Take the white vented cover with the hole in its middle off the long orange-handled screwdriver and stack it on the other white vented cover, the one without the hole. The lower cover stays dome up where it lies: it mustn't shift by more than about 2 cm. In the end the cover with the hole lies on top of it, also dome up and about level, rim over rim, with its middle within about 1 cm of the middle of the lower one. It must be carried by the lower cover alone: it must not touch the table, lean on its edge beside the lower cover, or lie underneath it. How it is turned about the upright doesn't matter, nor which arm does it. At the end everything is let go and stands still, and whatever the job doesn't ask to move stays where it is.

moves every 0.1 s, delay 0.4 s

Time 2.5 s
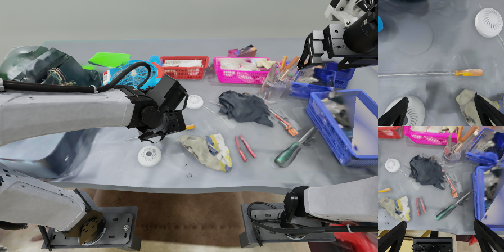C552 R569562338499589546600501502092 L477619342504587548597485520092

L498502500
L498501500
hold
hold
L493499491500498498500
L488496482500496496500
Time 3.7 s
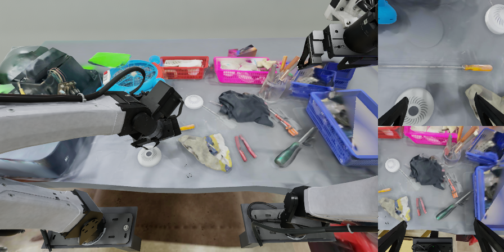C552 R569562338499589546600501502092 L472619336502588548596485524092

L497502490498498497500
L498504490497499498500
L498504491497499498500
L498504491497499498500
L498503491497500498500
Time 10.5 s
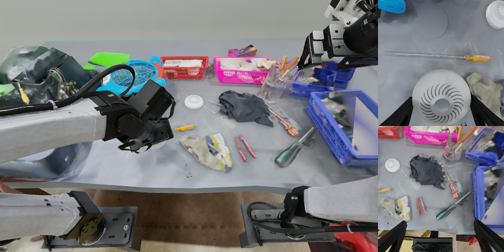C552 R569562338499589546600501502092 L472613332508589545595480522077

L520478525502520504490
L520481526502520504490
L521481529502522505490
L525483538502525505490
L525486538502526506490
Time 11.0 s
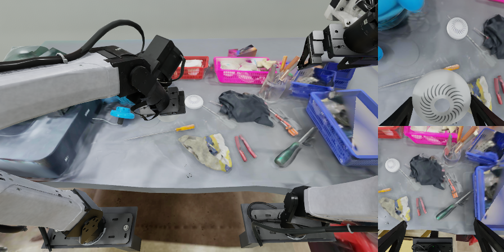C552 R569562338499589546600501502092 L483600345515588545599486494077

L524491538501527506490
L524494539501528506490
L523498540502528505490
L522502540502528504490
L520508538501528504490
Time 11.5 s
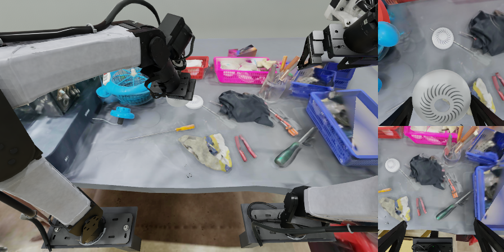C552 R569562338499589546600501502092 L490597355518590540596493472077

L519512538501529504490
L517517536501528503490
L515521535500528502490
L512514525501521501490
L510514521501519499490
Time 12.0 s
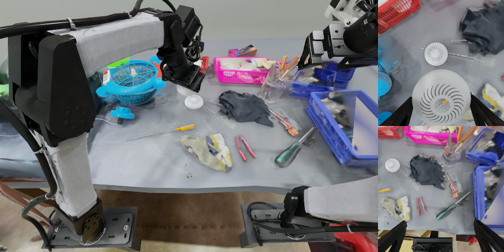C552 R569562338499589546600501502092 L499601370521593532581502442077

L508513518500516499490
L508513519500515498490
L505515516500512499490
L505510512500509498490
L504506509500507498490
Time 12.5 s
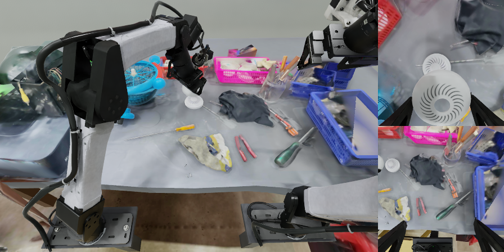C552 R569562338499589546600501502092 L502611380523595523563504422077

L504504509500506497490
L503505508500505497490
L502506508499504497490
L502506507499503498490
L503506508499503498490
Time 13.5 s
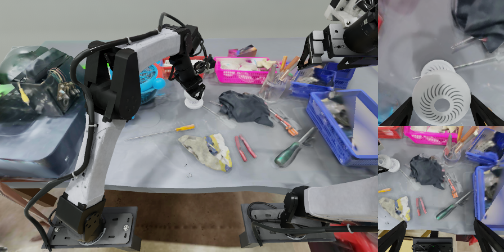C552 R569562338499589546600501502092 L503620383523596517551503414077

L502499506500501496490
L502498506500501496490
L502498506500501497490
L502498506501501497490
L502498506501501497490
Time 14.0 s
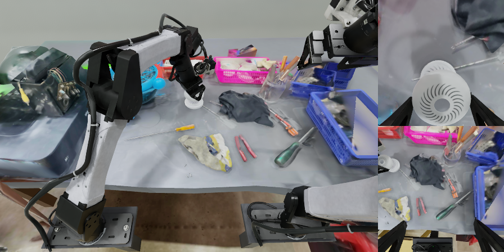C552 R569562338499589546600501502092 L504621383523596516550503413077

L502499506500501497490
L502499505500501497490
L502499506501501497490
L502499506501501497490
L502499505500501497490
L502499505500501497490
L502499506501501497490
L502499506501501497490
L502499505500501497490
L502499505500501497490
L502499506501501497490
L502499506501501497490
L502499505500501497490
L502499505500501497490
L502499506501501497490
L502499506501501497490
L502508508499501497490
L503516510499501497490
L503517511499501497490
L502517510498501497490
L502512508499501497490
L503510508499501497490
L503508508499501497490
L503508507499501497490
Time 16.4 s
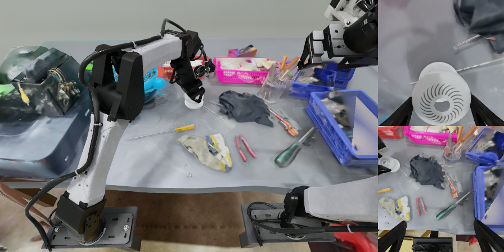C552 R569562338499589546600501502092 L504625384522596514550501413077

L502506506499501497490
L502505506500501497490
L502506506499501497490
L502507505499501497490
L502506506499501497490
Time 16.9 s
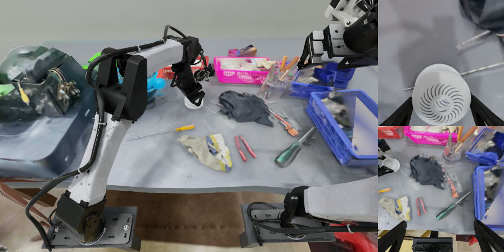C552 R569562338499589546600501502092 L504630384521597512550500413077

L502504505500501497490
L502504506500501497490
L501504505499501497490
L501504505499501497490
L502503505499501497490
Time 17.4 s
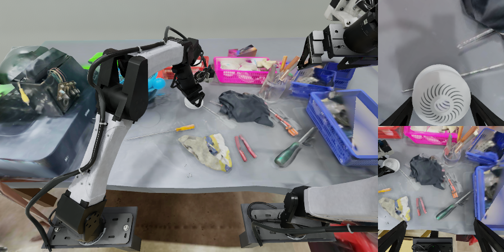C552 R569562338499589546600501502092 L504632384521597511550499413077

L502503505500501497490
L501503505500501497490
L501503504499501497490
L501503504499501497490
L501503504499501497490
L501503504499501497490
L501503504499501497490
L501503504499501497490
L501503504499501497490
L501503504
L501502503
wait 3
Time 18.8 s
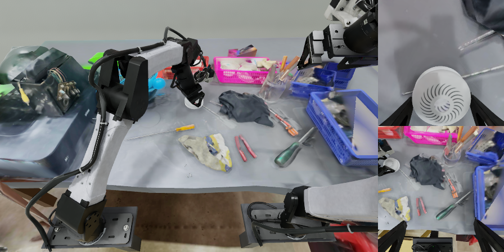C552 R569562338499589546600501502092 L504632385523597510549498413077

L501500500500500500516
L500500500500500500516
L500500500500500500514
hold
hold
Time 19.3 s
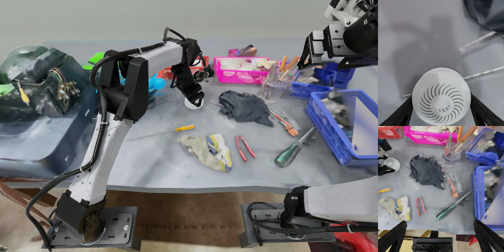C552 R569562338499589546600501502092 L504633386524597510549497413077

hold
L501488502503500499500
L502478503505500498500
L502461504507500496500
L502444505510500495500
L500428501512500494500
L498415497513500494500
L494422490510500495500
L491439484506500497500
L493462488503500499500
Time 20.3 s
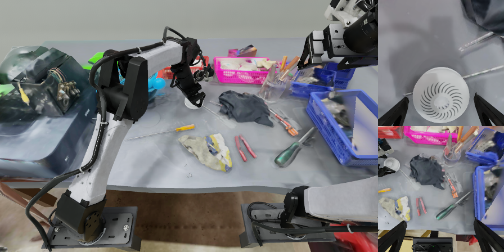C552 R569562338499589546600501502092 L504630386524596511549498413091

L494479491
L496486495
L497486497
L497486497
L497486497
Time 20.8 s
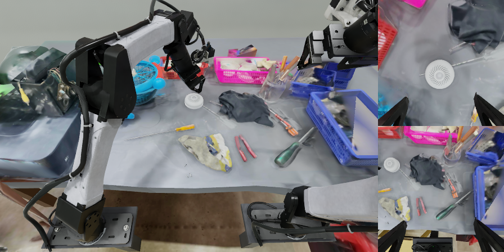C552 R569562338499589546600501502092 L503610383528594518549502413091

L497486497
L497486497
L498486497
L498488498
L498491498
L498493498
L499492498
L498492498
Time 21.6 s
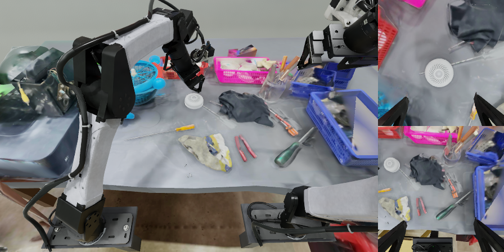C552 R569562338499589546600501502092 L502608383528594519549502413091

L498492498
L499492498
L499492498
L498492498
L498492498
L498492498
L499492498
L498492498
L499493499
L499495499
L499496499
L499496499
L499496499
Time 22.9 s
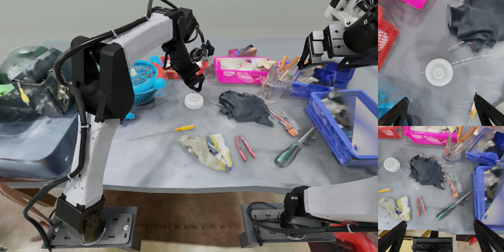C552 R569562338499589546600501502092 L502608382528594519549503413091

L499496499
L499496499
L499496499
L499496499
L499496499
L499496499
L499496499
L499496499
L499497499
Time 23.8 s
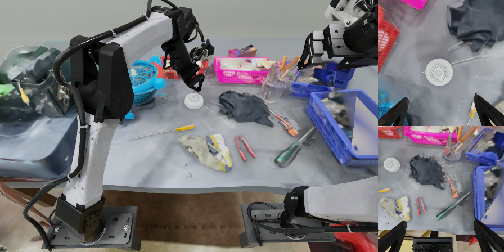C552 R569562338499589546600501502092 L502607382529594519549503413091

done
